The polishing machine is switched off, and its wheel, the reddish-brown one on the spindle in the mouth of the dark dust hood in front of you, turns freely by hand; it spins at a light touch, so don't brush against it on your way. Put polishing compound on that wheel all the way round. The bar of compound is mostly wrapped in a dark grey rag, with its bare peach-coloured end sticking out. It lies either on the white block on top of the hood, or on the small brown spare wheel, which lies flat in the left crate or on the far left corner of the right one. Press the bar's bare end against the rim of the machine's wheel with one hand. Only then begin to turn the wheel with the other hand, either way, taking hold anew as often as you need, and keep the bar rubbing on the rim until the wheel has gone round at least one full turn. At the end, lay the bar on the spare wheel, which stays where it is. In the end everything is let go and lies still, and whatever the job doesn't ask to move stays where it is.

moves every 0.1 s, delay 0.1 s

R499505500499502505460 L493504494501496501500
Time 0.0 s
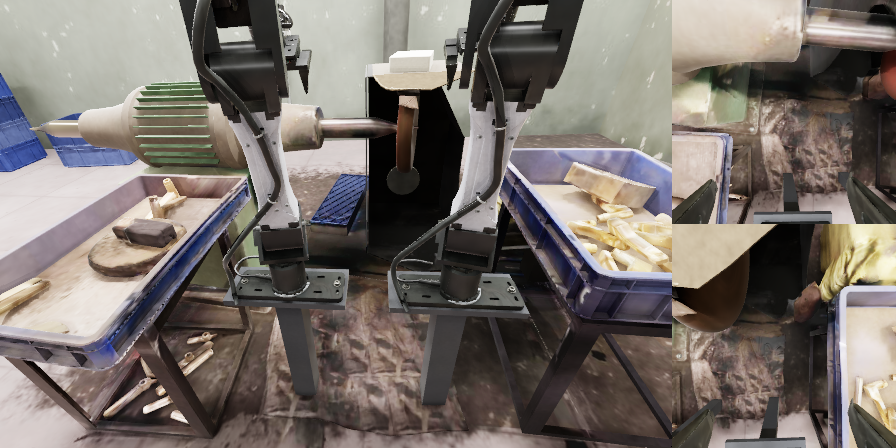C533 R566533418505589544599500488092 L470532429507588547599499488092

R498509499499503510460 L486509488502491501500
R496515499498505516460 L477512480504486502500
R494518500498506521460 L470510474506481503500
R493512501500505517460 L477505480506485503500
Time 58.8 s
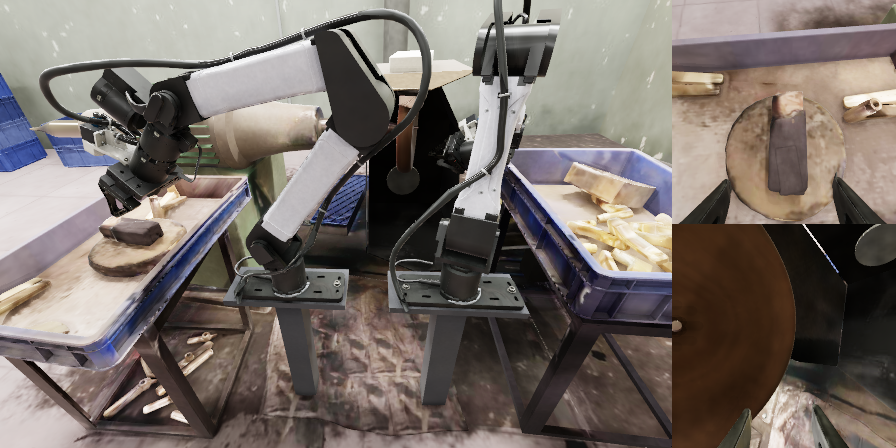C533 R562584456442537572569570520040 L401566375431570519526500596071

L500497502
L500497501
L500497502
L500497502
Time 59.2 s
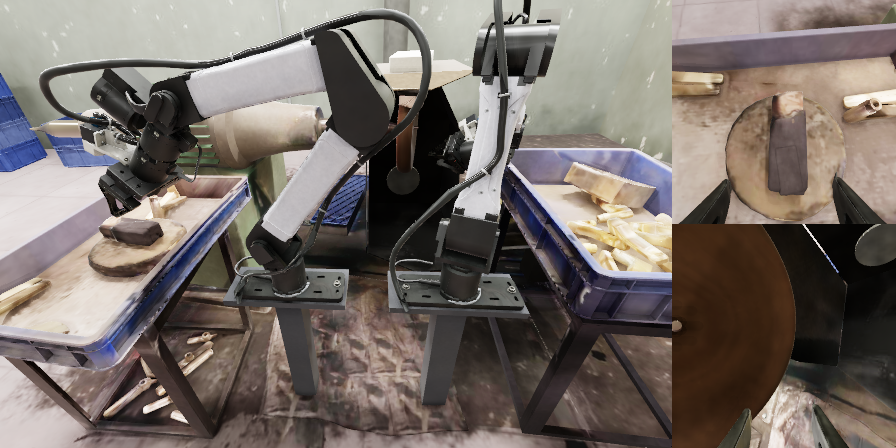C533 R562584456442537572569570520040 L401566375431570519526500596071

L500497501
L500497502
L500497502
L500497501
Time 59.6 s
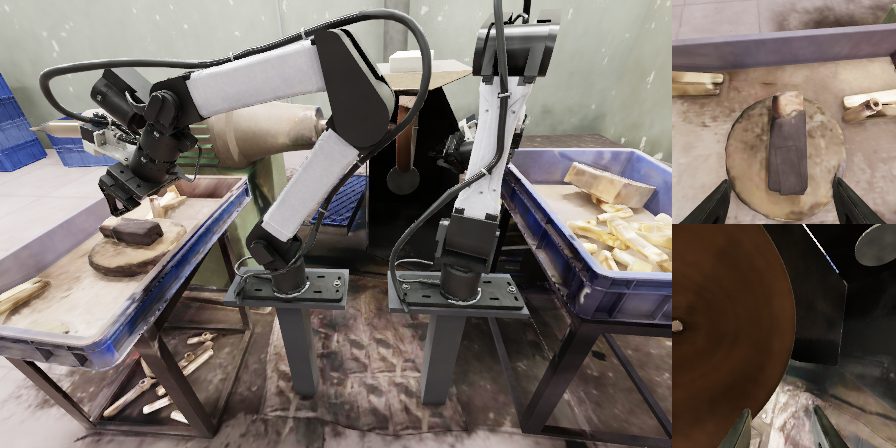C533 R562584456442537572569570520040 L401566375431570519526500596071

L500497502
L500497502
L500497501
L500497502
L500497502
L500497501
L500497502
L500497502
L500497502
L500497502
L500497502
done
